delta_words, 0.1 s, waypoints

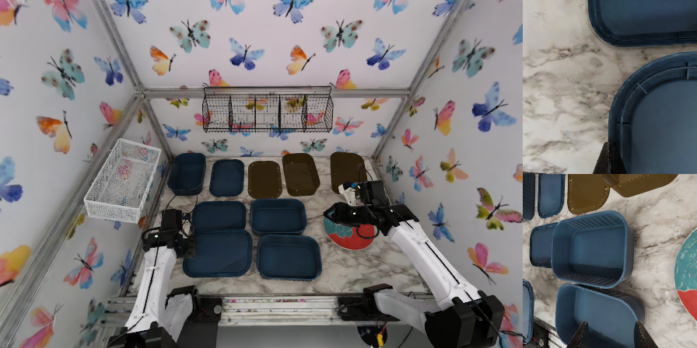R 246 704 388, -50 76 41, 85 53 5, 37. L -278 796 301, -10 95 29, 99 10 -1, 2. Camera 906, 0 77 64, 100 0 0

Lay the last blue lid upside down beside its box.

R right 9 down 19 near 17 tipnear 5 cw 1 tipright 2 open 1 L left 17 down 46 away 3 tipaway 2 ccw 2 tipleft 5 close 2
